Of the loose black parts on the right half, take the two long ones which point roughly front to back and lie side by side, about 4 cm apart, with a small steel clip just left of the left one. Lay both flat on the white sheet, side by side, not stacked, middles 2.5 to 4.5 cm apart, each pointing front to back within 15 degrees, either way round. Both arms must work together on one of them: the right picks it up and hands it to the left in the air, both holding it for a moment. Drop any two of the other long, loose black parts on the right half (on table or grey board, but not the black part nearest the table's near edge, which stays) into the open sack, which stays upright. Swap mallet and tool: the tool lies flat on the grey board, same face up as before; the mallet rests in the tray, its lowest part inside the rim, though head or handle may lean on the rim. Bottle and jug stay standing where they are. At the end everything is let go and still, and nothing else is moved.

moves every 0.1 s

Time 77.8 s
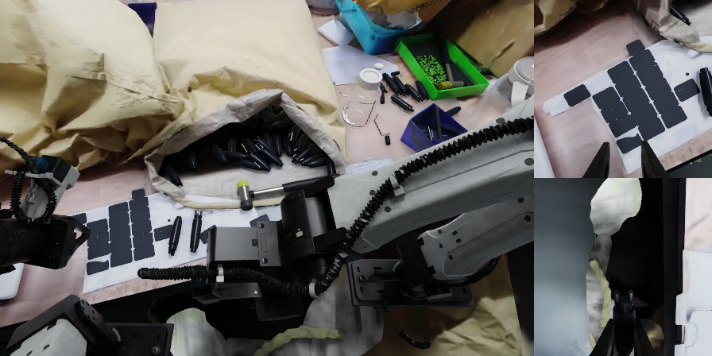C557 R499630279479598494485503599017 L422617302507588547598503481028

R492503503502502505490 L502498503
R493503503502502505490 L502498503
R493503503502502505490 L501498503
R493503502502502505490 L501499502
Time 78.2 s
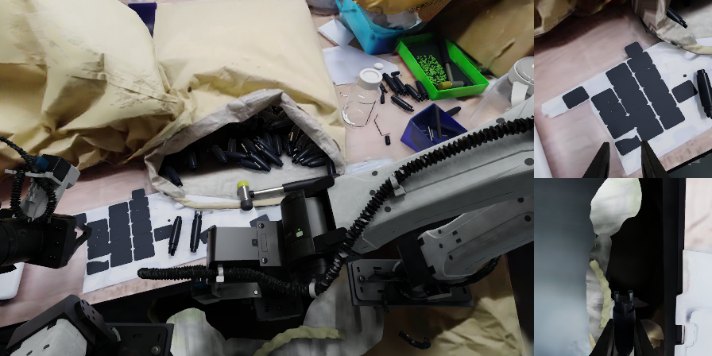C557 R499630279479598494485503599017 L423616303508587548598502480028

R493503503502502505490 L500499502
R493503503502502505490
R493503503502502505490
R493503503502502505490
R493503503502502505490
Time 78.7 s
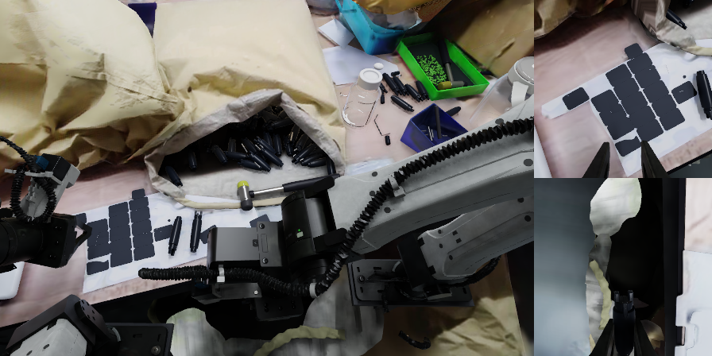C557 R499631279479598494485503599017 L423616303508587548598502480028

R493501502502502505490
R493499502502501504490
R494498501501501503490
R496498501
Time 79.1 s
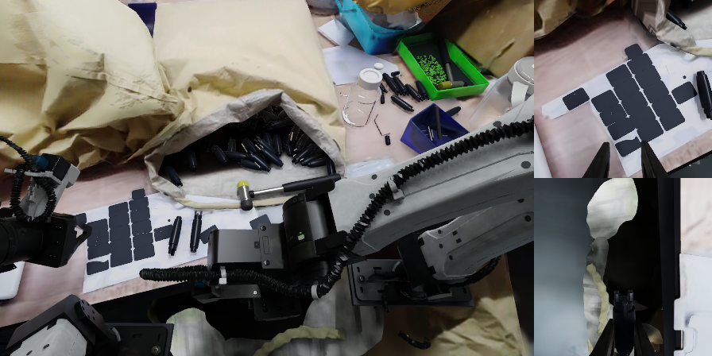C557 R498631279477597495486501599017 L423616303508587548598502480028

R497499500
R497499500
R497499500
R497499500
R497499500
R497499500
R498499500
R497499500
R498499500
R498499500
R498499500
R498499500
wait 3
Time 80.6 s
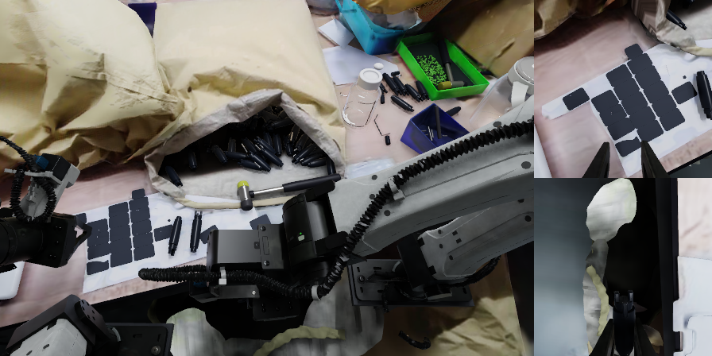C557 R497631279476597496486501599017 L423616303508587548598502480028

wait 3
R500499500500500500514
R500499500500500500511
R500500500500500500509
hold
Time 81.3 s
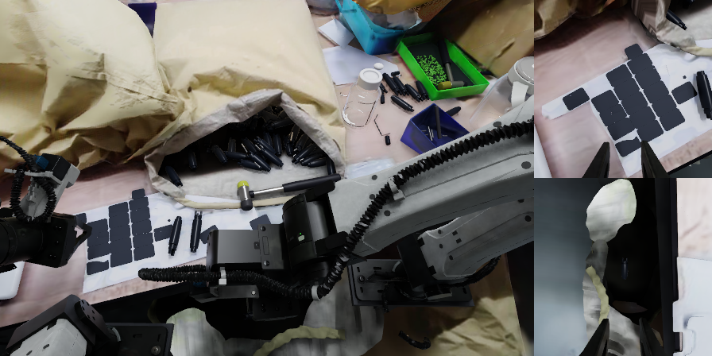C557 R497631279475597496486501599027 L423616303508587548598502480028

hold
hold
R497482501500500502500
R495465503500501504500
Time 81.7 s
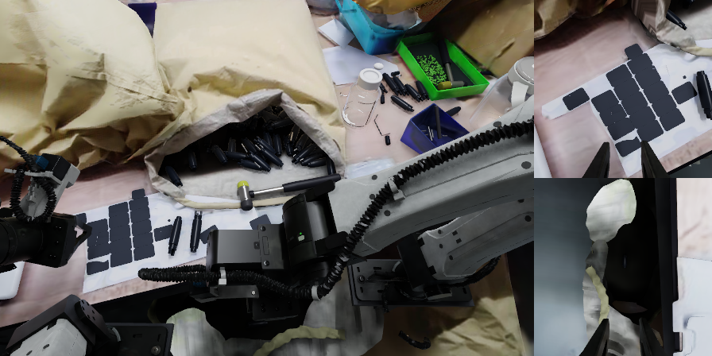C557 R497630279475597496486501599027 L423616303508587548598502480028

R500453510501504504500
R507446517502507503500
R523461526502508498500
R536476533502510494500
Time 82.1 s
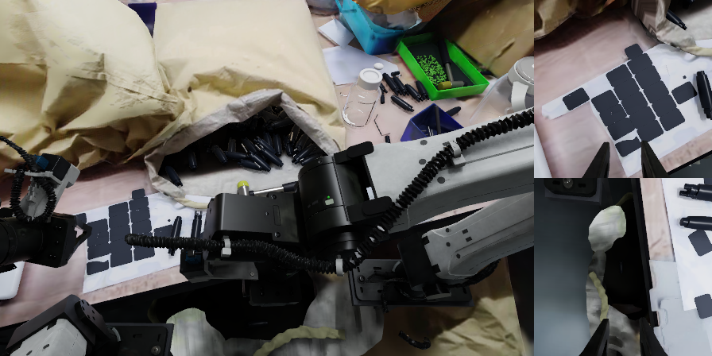C557 R496616283468595498492499600027 L423616303508587548598502480028

R543487535501509492500
R545491533501508492500
R546495532500507493500
R548500530499506492500
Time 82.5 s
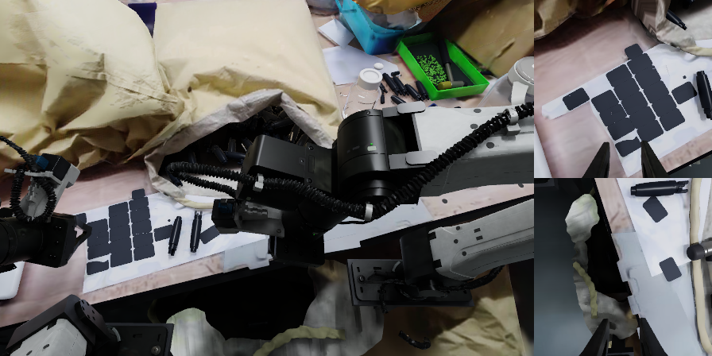C557 R506612296471596504507498600027 L423616303508587548598502480028

R547501529499506493500
R543499528499506494500
R540498525499505495500
R537495524499504496500
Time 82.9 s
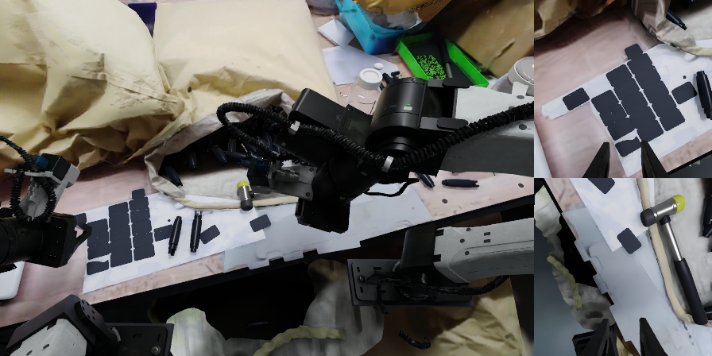C557 R517611309475596512522494597027 L423616303508587548598502480028

R535493523499504498500
R530492520499502499500
R527490520499502500500
R525489521500502501500
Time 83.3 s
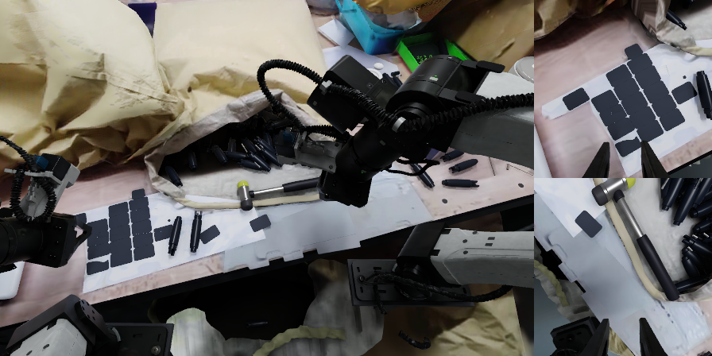C557 R528610319479596516533491594027 L423616303508587548598502480028

R522487521500502502500
R520486524501501503500
R520487525501501503500
R520490527501502502500
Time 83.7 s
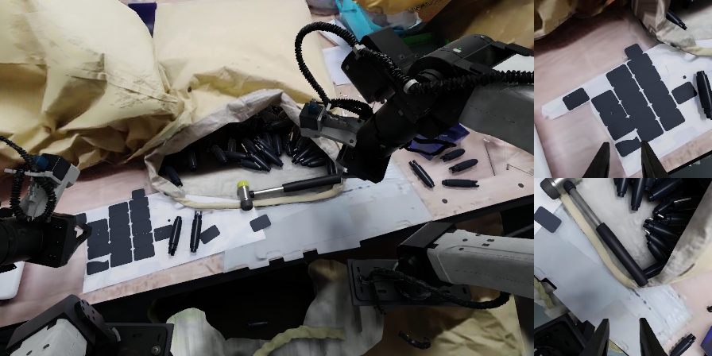C557 R537608329481596521543489589027 L423616303508587548598502480028

R520491528501502502500
R519490530503502503500
R520488534505503504500
R512487528505500505500
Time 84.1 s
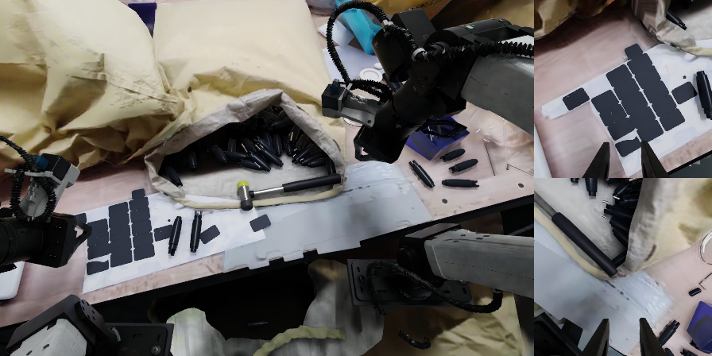C557 R546607338486596524552487584027 L423616303508587548598502480028

R513488529505501505500
R515488530505501505500
R521488535505504504500
R515488529505502504500
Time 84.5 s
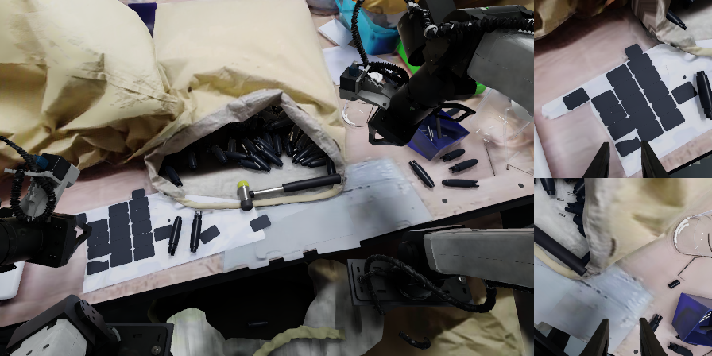C557 R554606347488596527559485579027 L423616303508587548598502480028

R515488530506502504500
R518489531506503504500
R524489536506505504500
R517489530505503504500
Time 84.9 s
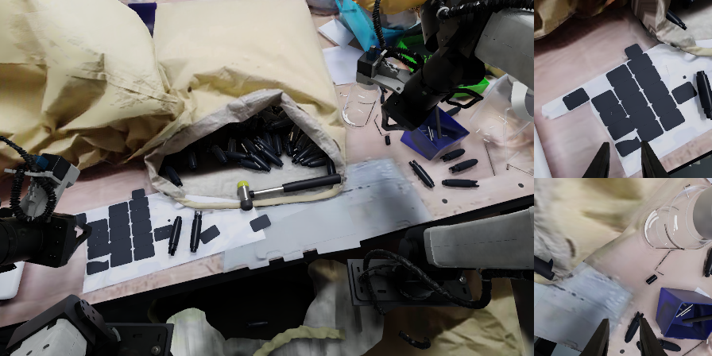C557 R562606355491595529566484573027 L423616303508587548598502480028

R517489530505503504500
R520489531505505503500
R527490536506507503500
R521491529505505502500
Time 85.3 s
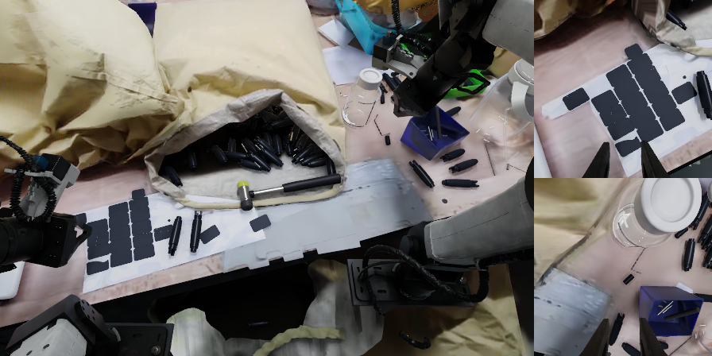C557 R570605363494595532573482566027 L423616303508587548598502480028

R522491529505506502500
R524491531505507501500
R532492536506509501500
R526493529505508501500
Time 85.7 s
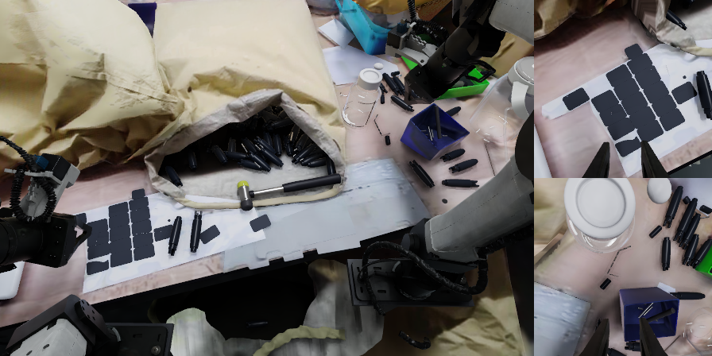C557 R577605371497594534578481560027 L423616303508587548598502480028

R527494529505508501500
R528494532505509501500
R534495537505511501500
R528496529504509501500
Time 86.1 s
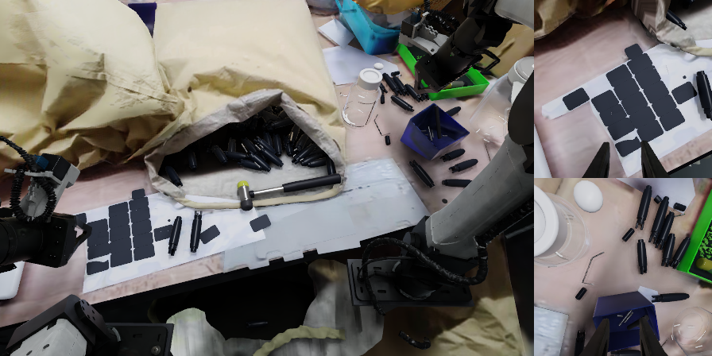C557 R585606380500593536583480553027 L423616303508587548598502480028

R528498528504509501500
R529499530504509500500
R535501536505511500500
R528501528504509500500
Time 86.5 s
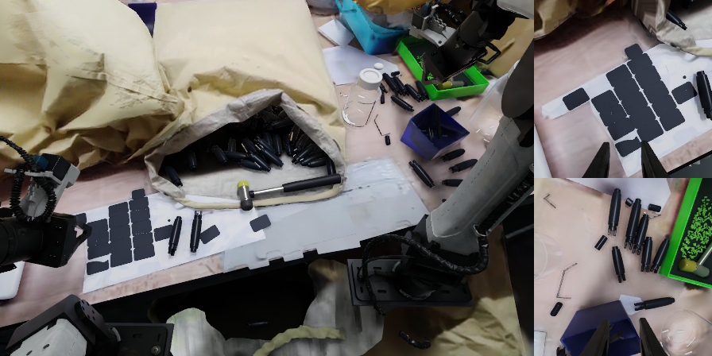C557 R593608389503593537587479545027 L423616303508587548598502480028

R526506527504509500500
R525510528505509500500
R528514532505509500500
R525512526504508500500
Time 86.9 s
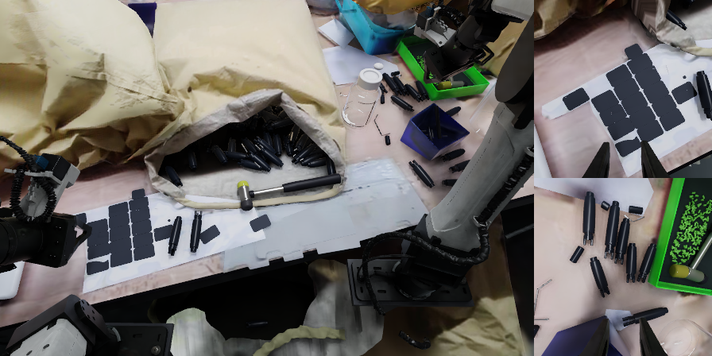C557 R598613395505592538590479539027 L423616303508587548598502480028

R517512519503506500500
R509510514503504500500
R505511512503502501500
R503514510
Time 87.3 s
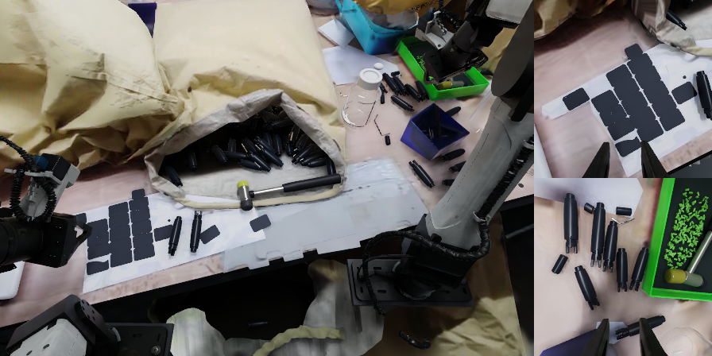C557 R600616399507592539591478535027 L423616303508587548598502480028

R502516507500501501500
R501516504
R501517502
R499517501
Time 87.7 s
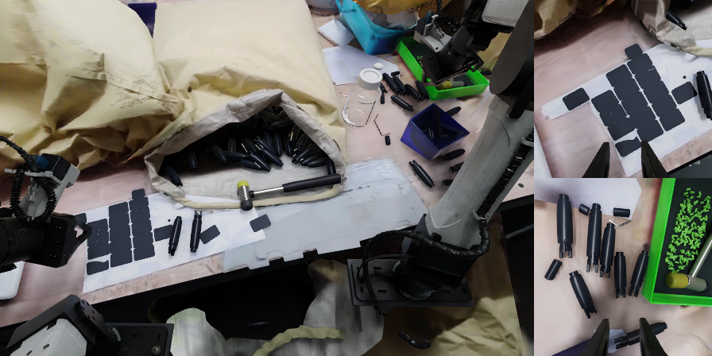C557 R601619400507592540591478534027 L423616303508587548598502480028

R498517502498500502500
R498516502
R498513502
R499508502
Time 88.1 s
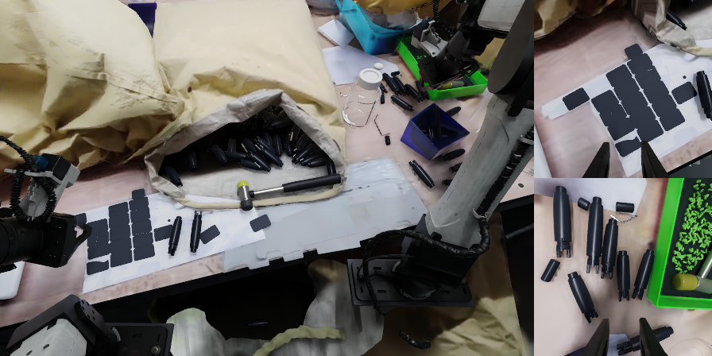C557 R601622400507592538591479535027 L423616303508587548598502480028

R499506502
R499506501
R499506501
R499506501
R499506501
R499506501
R499506501
R499506501
R499506501
R499505501
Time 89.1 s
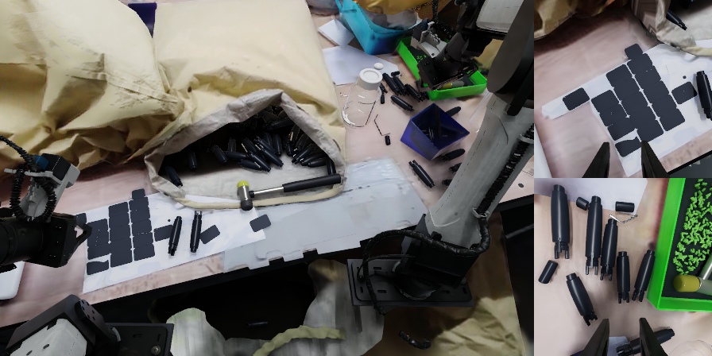C557 R601623400506592538592479535027 L423616303508587548598502480028

R499503500
hold
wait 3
R499510503500500501495
R500518506499499501495
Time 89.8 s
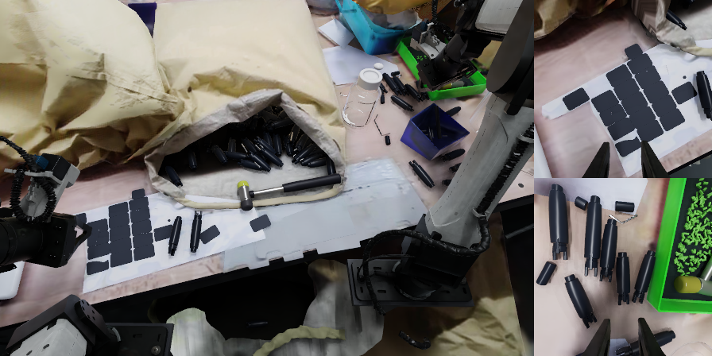C557 R601624401506592538592479534024 L423616303508587548598502480028

R500522508
R500521508
R500514508
R500506507
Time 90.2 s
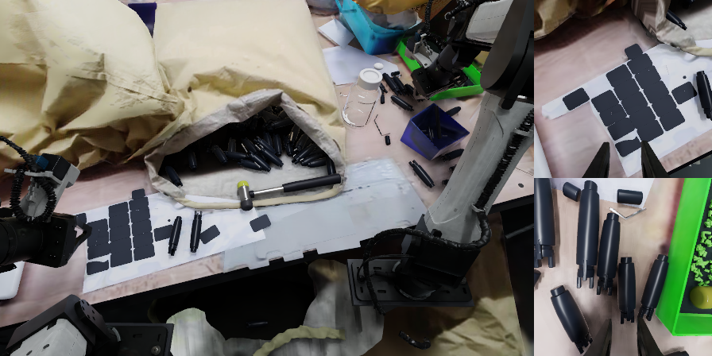C557 R601631402506593536592481535023 L423616303508587548598502480028

R500505507
R500506506
R500509505
R500509505
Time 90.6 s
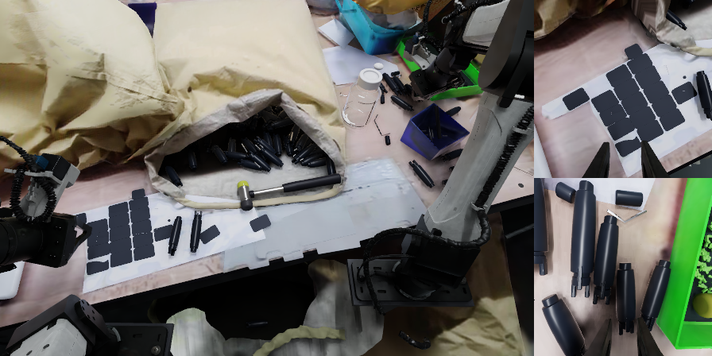C557 R601634404506593537592480535023 L423616303508587548598502480028

R500507506
R500505505
R499503504
R500500504
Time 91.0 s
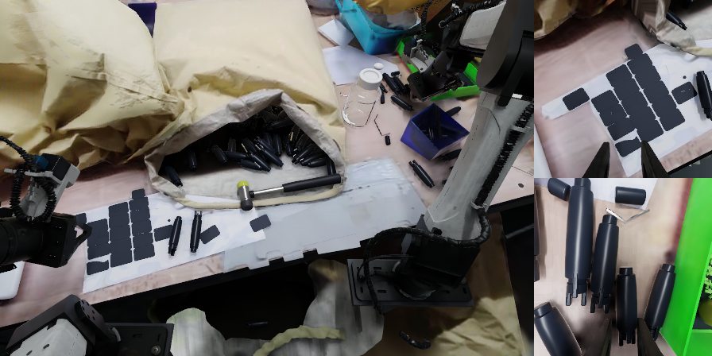C557 R601636404506593537591480535023 L423616303508587548598502480028

R499499503
R499499502
R500499502
R500499502
R500499502
R500499502
R500499502
R500499502
R500499502
R500499502
R500499502
R500499502501499500495
R500499502501499500495
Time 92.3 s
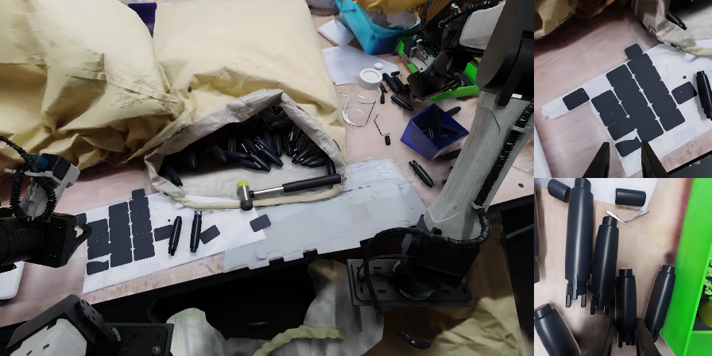C557 R601636404506593537591480535019 L423616303508587548598502480028

R500499502501499500495
R500499502501499500495
R500499501501500500495
R499499501500499500495
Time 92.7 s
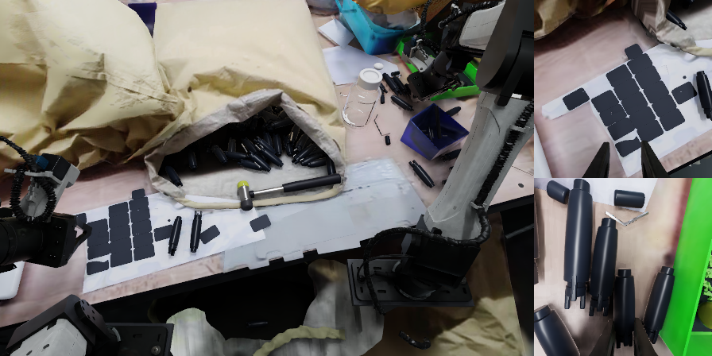C557 R601636405506593537591480535017 L423616303508587548598502480028

R499499501500499500508
R501474504503499499500
R503450507507500498500
R503440505506499498500
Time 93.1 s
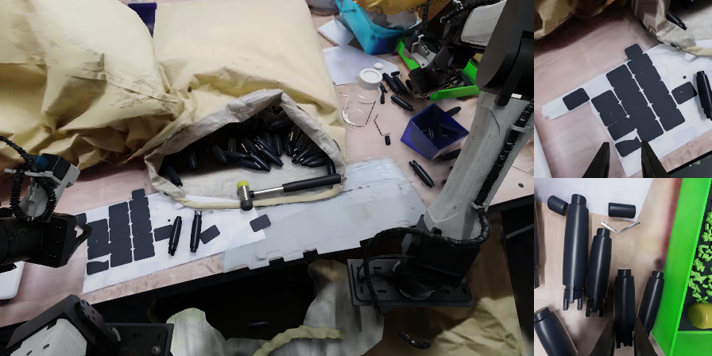C557 R602632407507592539591479535017 L423616303508587548598502480028

R501436500505499498500
R500437494504499499500
R499440490
R498465488499499500500
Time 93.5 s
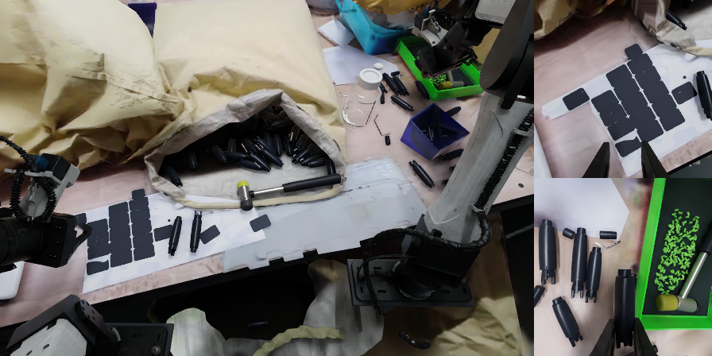C557 R603619409508590543591476534017 L423616303508587548598502480028

R498486488498499501500
R497501487496499501500
R498506488496499501500
R497510488496499501500
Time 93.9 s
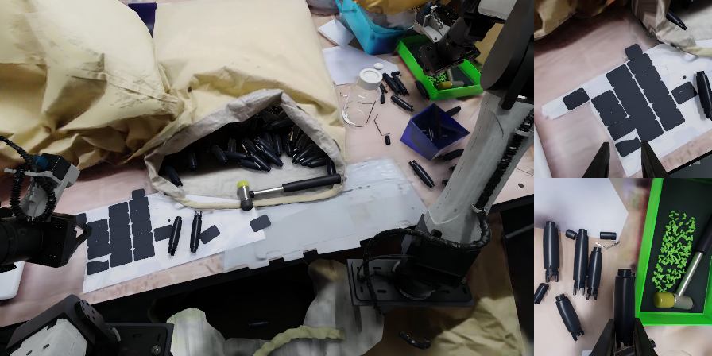C557 R602618408507590542591477534017 L423616303508587548598502480028

R498512488496499502500
R498513489496499501500
R499512492497499501500
R499513493497499501500
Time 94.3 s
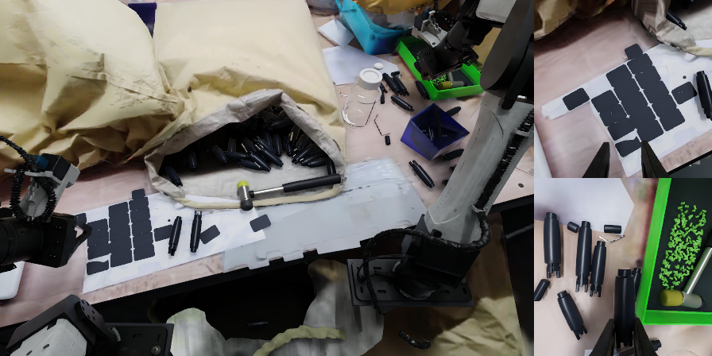C557 R602621407507591540591478535017 L423616303508587548598502480028

R500515494497499501500
R500512494
R500509495
R500506495
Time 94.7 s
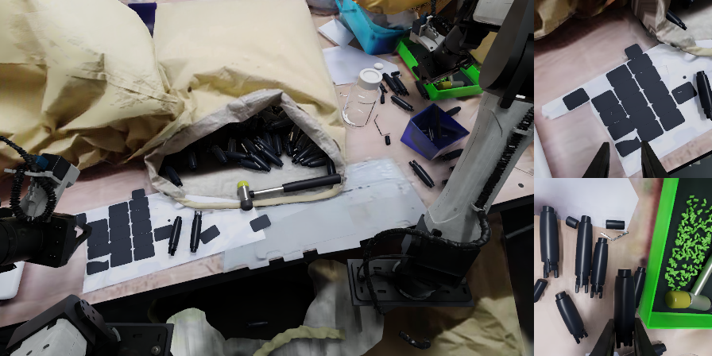C557 R602623406506592539591479535017 L423616303508587548598502480028

R500505495
R499505495
R499505495
R500504495
R500504495
R500504495
R500504495
R500504495
R500504495
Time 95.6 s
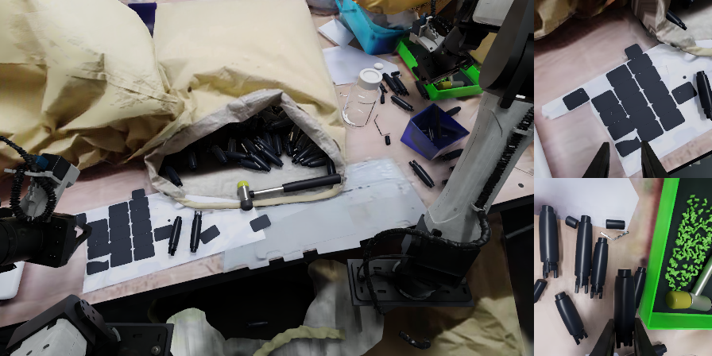C557 R602624406506592538591479535017 L423616303508587548598502480028

R499503496
R499501497
hold
hold
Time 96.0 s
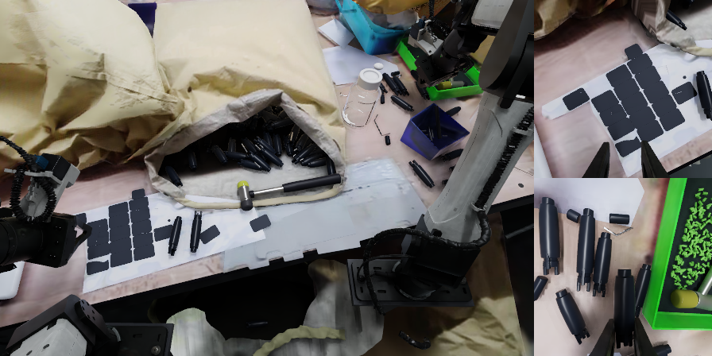C557 R601625405506593537591480536017 L423616303508587548598502480028

R500497500
R500497501
R500497500
R500497500
R500497500
R501497500
R501497500
R502473499504498500490
R503448498507496500490
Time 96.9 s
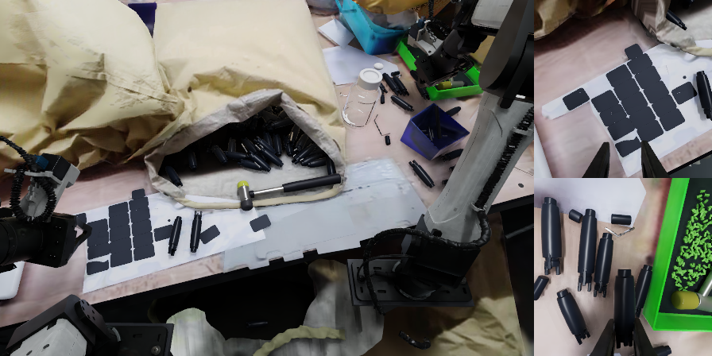C557 R601625405505593537591480537016 L423616303508587548598502480028

R499439482506493500485
R495431468504492500485
R488441458502491500485
R482461450498490501490
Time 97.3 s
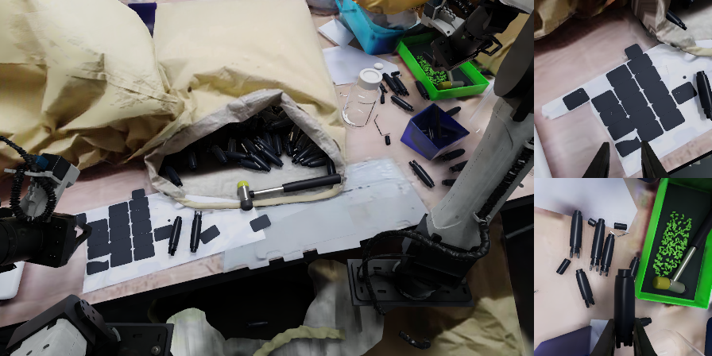C557 R600608399503590544588477542016 L423616303508587548598502480028

R478483446493490502490
R483493457493493503490
R482490460495492502490
R479485460497492501490
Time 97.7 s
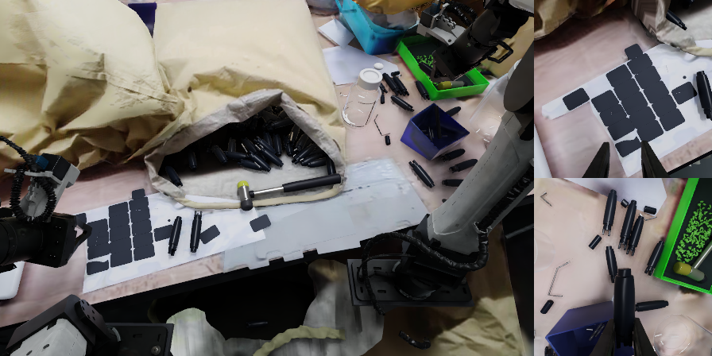C557 R595607387498592538584481551016 L423616303508587548598502480028

R474482454497490501490
R479482464498492501490
R477486465498491501490
R473492463497490501490
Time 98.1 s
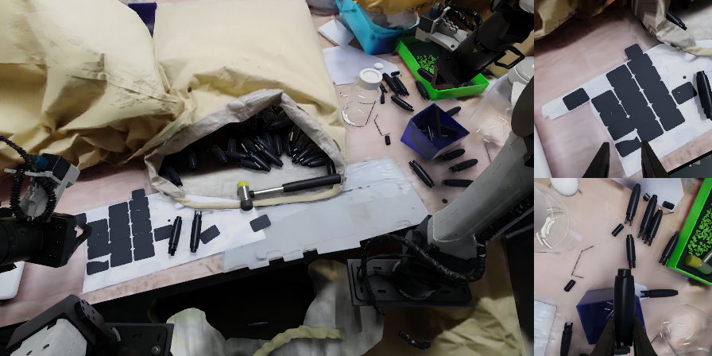C557 R590603378496593537580481557016 L423616303508587548598502480028

R467494456496488502490
R472491466497490501490
R472491466498490501490
R471494463497490501490
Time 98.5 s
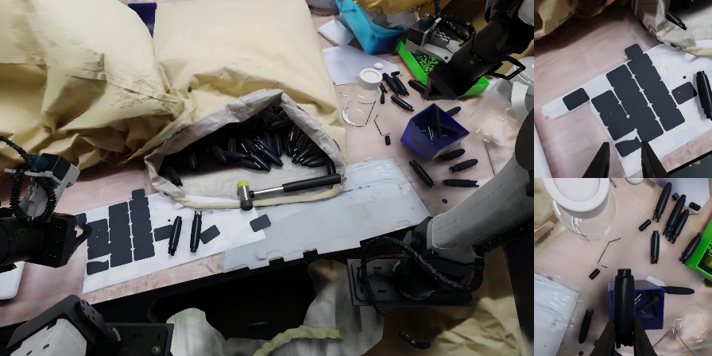C557 R583603368492593535574482565016 L423616303508587548598502480028

R466497456496489502490
R474494466497491502490
R474496465497491501490
R473499463496491500490
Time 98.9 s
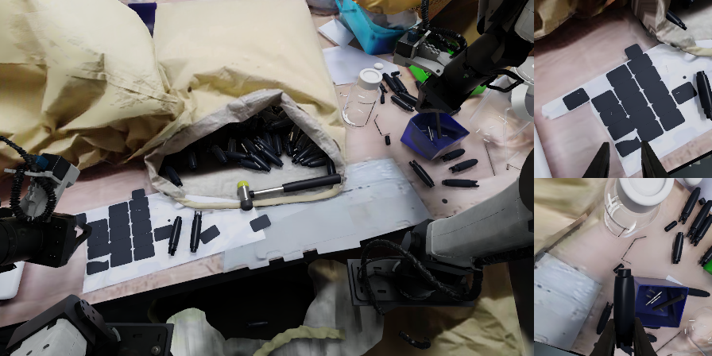C557 R576603360489594533568483571016 L423616303508587548598502480028

R468502456495489500490
R467500454495489499490
R469501453494490499490
R470503453493491498490
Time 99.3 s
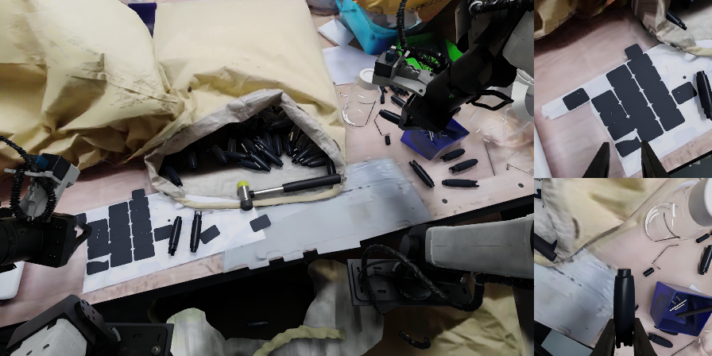C557 R565603349485594530558484580016 L423616303508587548598502480028

R472504453493492498490
R473505454493494498490
R474505454493495498490
R485504465494499498490
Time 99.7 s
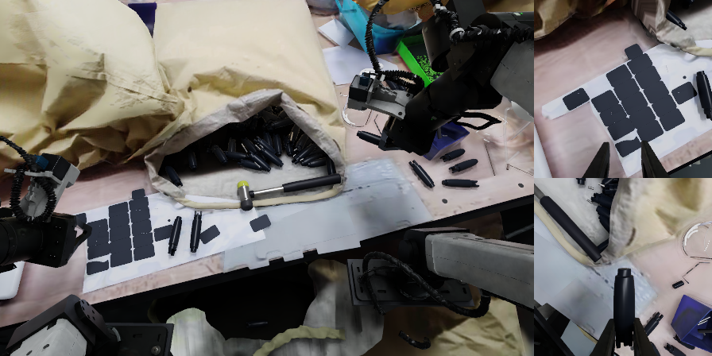C557 R553604338480595525545486588016 L423616303508587548598502480028

R486504466494499498490
R484506464494498497490
R480506461494496497490
R478505462495496497490
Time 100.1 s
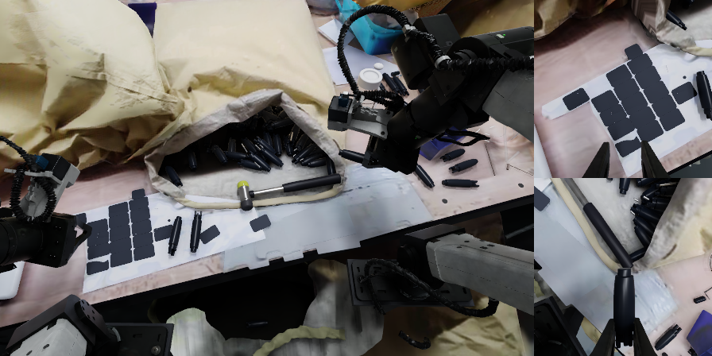C557 R544606329477595520536489593016 L423616303508587548598502480028

R479505464496498497490
R486505472497500497490
R487505474498501498490
R484504475499501498490
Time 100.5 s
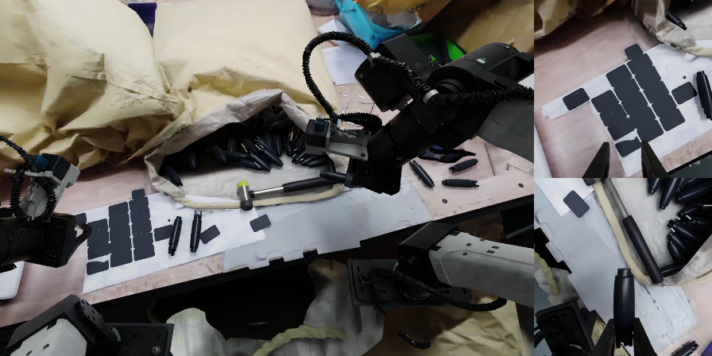C557 R535607320475596515526492596016 L423616303508587548598502480028

R487503479
R485503480499501498490
R483504481500502498490
R484504483500501498490
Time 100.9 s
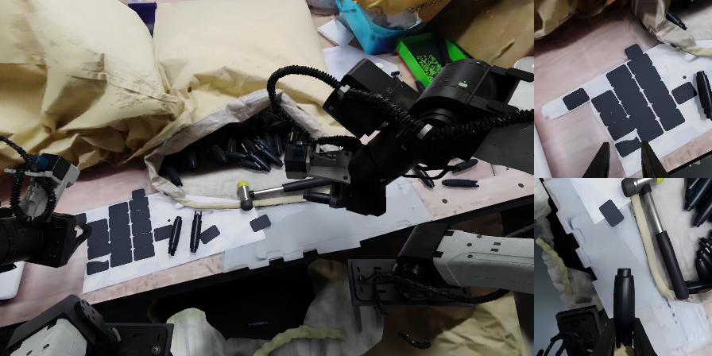C557 R528609310474596510516494599016 L423616303508587548598502480028

R481503482500501499490
R478502483501501500490
R474501482501500501490
R472499481502499502490
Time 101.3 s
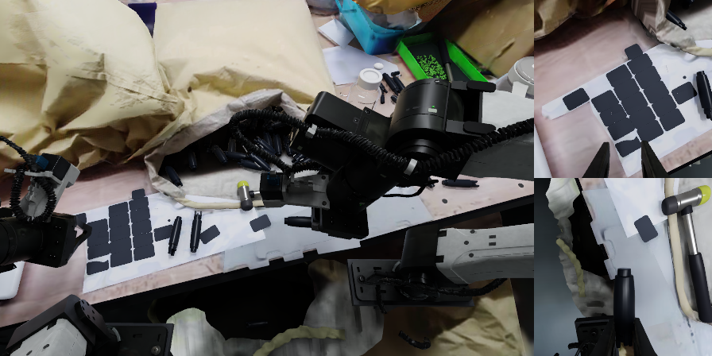C557 R520611302475597504507498600016 L423616303508587548598502480028

R470497482502500503490
R466494480502499505490
R471491487503501505490
R470492486502501506490
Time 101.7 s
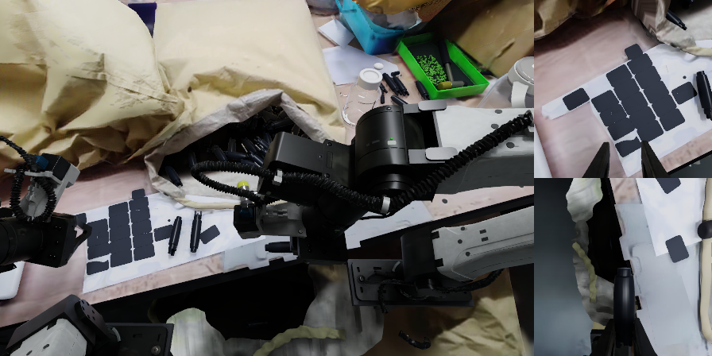C557 R512613293476597500499500600016 L423616303508587548598502480028

R470494482501500506490
R468498475500497505490
R472496481501499505490
R475503482500498505490
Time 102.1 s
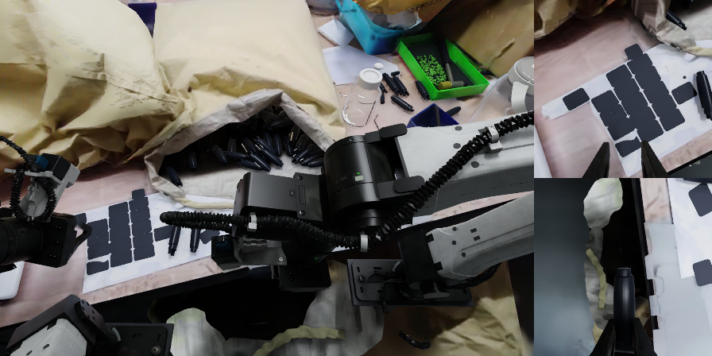C557 R506617285476597496491502600016 L423616303508587548598502480028

R478510482500497505490
R480517480499496503490
R486516485500497502490
R492517492500499501490
